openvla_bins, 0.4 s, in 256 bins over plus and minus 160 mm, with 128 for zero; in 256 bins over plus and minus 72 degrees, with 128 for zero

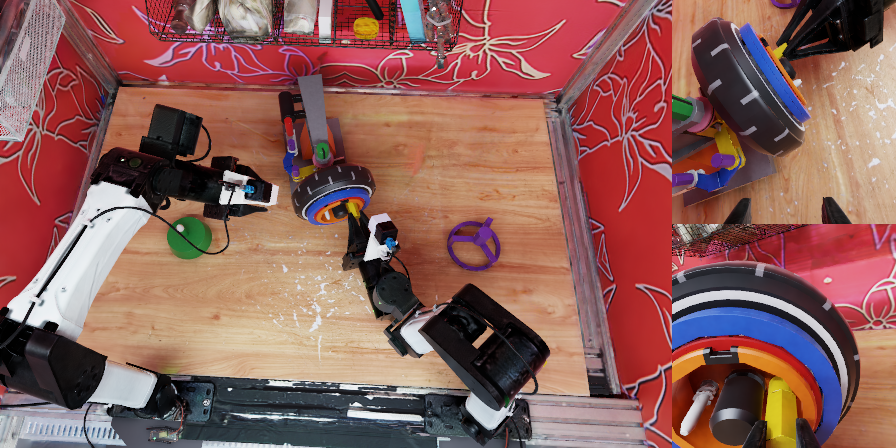R 41 -11 824, -31 -89 35, 93 -19 32, 17. L -131 -48 743, 69 12 71, -15 99 -2, 37. Camera 890, -1 -38 -93

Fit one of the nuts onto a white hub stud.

128 128 128 127 125 130 36 128 128 128 128 128 128 101
